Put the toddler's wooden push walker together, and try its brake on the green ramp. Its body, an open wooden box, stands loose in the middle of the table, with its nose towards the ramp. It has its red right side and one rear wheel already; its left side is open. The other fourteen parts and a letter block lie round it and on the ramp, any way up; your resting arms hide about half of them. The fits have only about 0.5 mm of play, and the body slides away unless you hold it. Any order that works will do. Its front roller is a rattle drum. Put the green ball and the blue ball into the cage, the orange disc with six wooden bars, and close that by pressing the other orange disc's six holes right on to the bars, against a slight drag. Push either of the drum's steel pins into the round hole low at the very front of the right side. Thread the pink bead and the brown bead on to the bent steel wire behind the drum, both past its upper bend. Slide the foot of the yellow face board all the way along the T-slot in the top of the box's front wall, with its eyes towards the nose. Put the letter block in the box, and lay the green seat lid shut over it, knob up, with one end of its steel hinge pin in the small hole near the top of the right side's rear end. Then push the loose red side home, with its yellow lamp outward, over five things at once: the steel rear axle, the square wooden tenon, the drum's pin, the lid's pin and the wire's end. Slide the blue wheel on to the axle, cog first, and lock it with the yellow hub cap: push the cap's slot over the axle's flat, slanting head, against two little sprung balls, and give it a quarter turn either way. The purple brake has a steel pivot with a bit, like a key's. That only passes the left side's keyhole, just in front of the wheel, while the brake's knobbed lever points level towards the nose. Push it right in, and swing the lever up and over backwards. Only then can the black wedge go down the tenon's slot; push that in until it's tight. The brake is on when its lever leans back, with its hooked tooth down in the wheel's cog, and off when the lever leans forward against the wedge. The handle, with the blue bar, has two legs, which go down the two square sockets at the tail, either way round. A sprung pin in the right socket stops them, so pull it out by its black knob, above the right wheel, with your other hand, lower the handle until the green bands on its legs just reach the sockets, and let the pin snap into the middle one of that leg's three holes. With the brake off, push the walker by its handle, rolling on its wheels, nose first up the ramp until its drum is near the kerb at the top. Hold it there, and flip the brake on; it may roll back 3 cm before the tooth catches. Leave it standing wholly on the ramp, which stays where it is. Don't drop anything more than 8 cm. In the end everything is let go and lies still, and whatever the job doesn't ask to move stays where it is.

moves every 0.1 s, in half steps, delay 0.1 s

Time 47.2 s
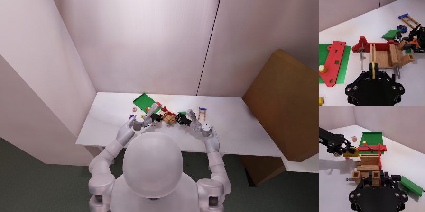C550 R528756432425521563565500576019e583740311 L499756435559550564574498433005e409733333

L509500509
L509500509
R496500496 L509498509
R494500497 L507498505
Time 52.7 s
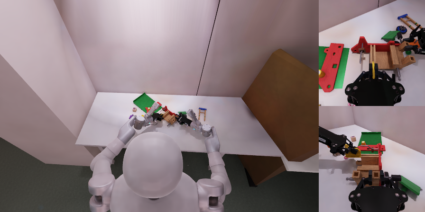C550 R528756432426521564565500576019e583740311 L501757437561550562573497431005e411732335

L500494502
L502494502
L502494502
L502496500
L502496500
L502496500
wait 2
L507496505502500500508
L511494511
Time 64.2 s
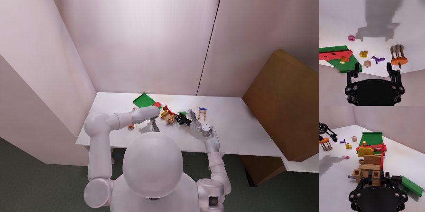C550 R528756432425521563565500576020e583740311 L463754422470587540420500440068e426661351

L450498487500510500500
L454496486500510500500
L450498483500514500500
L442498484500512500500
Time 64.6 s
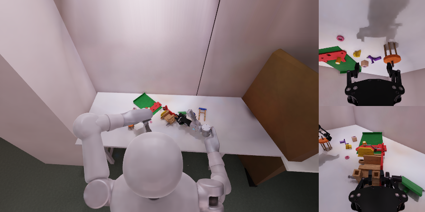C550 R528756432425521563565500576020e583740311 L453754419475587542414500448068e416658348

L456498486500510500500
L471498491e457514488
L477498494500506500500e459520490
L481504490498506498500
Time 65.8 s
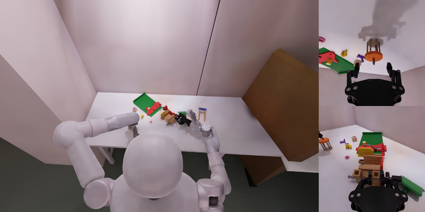C550 R528756432425521563565500576020e583740311 L440753414480587545408500460068e397660340

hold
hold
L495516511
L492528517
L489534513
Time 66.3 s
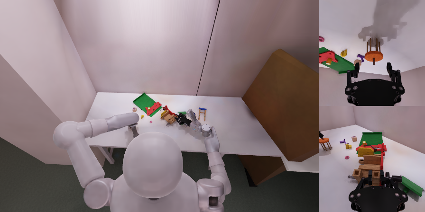C550 R528756432425521563565500576020e583740311 L439754416481587546408501460068e397661340

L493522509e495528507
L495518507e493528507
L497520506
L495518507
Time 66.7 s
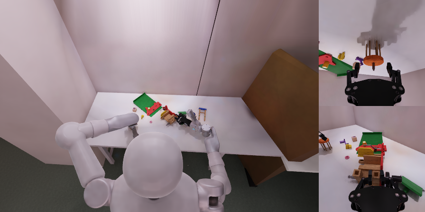C550 R528756432425521563565500576020e583740311 L438759418480587546408500460068e397665342

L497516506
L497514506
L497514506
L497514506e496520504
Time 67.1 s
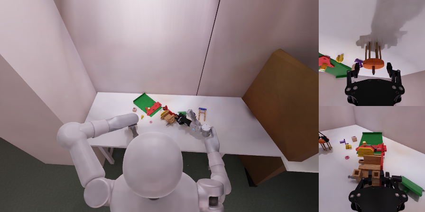C550 R528756432425521563565500576020e583740311 L437761419480587546408500460068e397667343

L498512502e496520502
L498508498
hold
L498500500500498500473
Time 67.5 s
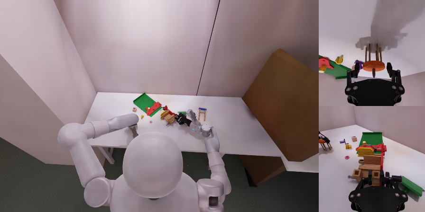C550 R528756432425521563565500576020e583740311 L437763419480587546408500460068e397669343

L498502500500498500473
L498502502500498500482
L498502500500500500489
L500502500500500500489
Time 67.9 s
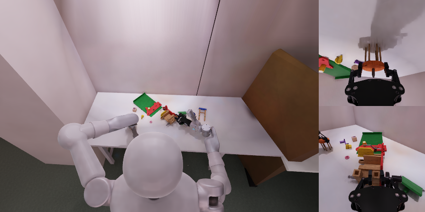C550 R528756432425521563565500576020e583740311 L437763420480587546408500460053e397669343

L500500500500500500489
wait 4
L502476500
L502450500
L510448501497498488490
L518464500494494477490
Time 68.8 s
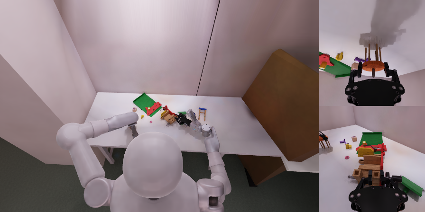C550 R528756432425521563565500576020e583740311 L437758419481588544409501459053e396668342

R500502498502500498490 L520478502493490471490
R500502498504500498490 L524482502491490467490
R500502496504500500490 L524484500489490465490
R500502496506500499490 L524486500491488467490
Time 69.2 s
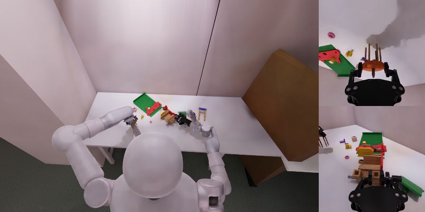C550 R528756432426521563565499576020e583741310 L443754418499593537413517454053e392668339

R500502496504500498514 L524488500491488467490
R500502498502500498512 L526488497489490465490
R520496482500500500509 L526486499489490465490
R543494464 L526486499489490467490
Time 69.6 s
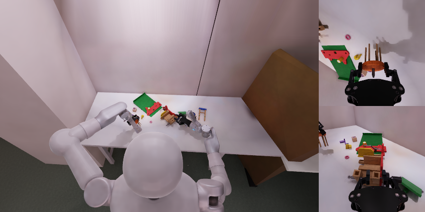C550 R528756431425519564565497576030e584741309 L449752417520594529423533445053e388671337

R563504464495504494500 L526488497491490469490
R570514471491504491500 L522488498491490471490
R553512483493504493500 L516492498492494479490
R555514487493504493500 L512492501494494482490
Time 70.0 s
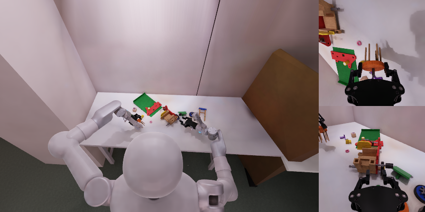C550 R539756425427524564566498575031e590739303 L455750416538589524435544438053e386674336

R563518484491504493500 L516492500494494478490
R575520485491506491500 L518490500494492477490
R549516489493504493500 L508494501497494486490
R547516489493504493500 L510494499497496486490
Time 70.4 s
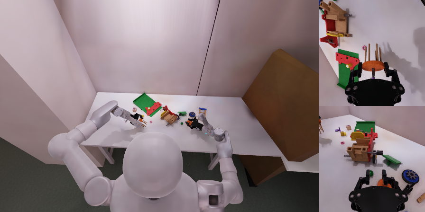C550 R551759423431531565568498573031e595737300 L458748415549584522445550433053e384677335

R559518486491504493500 L516492498494494480490
R575520485489504491500 L518492498492494479490
R549514489493504493500 L510494501495496486490
R549512491493504493500 L510494501497496486490
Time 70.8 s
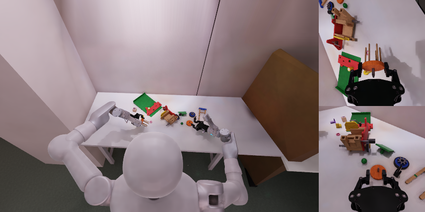C550 R562762420434538565570499572031e599734298 L462747414558579520453553429053e383679334

R561518486491504493500 L516490498494494480490
R577520486491506491500 L516490498492492479490
R549512491493504493500 L510494501497496486490
R547512491493504493500 L514492499494494480490
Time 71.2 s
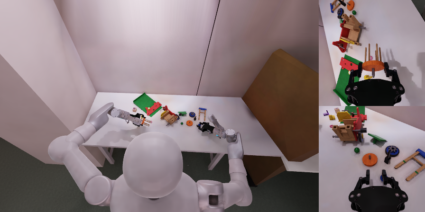C550 R574765418438544565572500569031e602730297 L465746414567572519463555425053e382681334

R557516488491504491500 L526486497491490471490
R543514490493504493500 L526490497489490467490
R516504496 L530490495489490467490
L528490495489490467490
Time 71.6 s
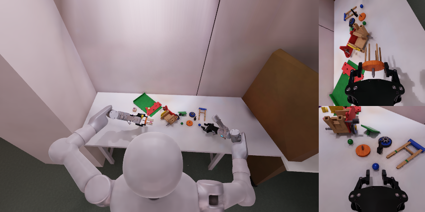C550 R582766416441550564574500568031e605728296 L471743413580558519479555419053e381685333

L529488493489492465490e495538492
L529490493487490465490e497540492
L526492495487490467490
L527490493489490467490
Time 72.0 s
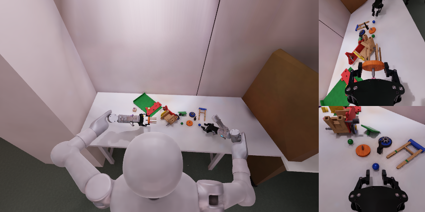C550 R582766416441550564574500568031e605728296 L477740412590538521499551414053e381692332

L529490493489490467490
L531490491487492465490
L531490493487492465490
L531492493489492467490
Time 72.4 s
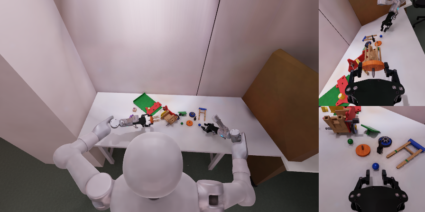C550 R582766416442550564574500568031e605728296 L483737411595516525517541410053e381698331

L529490491489490467490
L531490491487492465490
L531490491487492465490
L531492493489490467490
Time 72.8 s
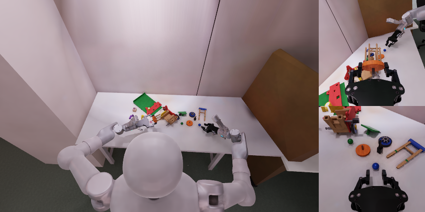C550 R582766416442550564574500568031e605728296 L488734411595495532532527409053e383704331

L529492491489492469490
L521496492492498481490
L516496494494498482490e512530497
L512490499494494480490e512530495
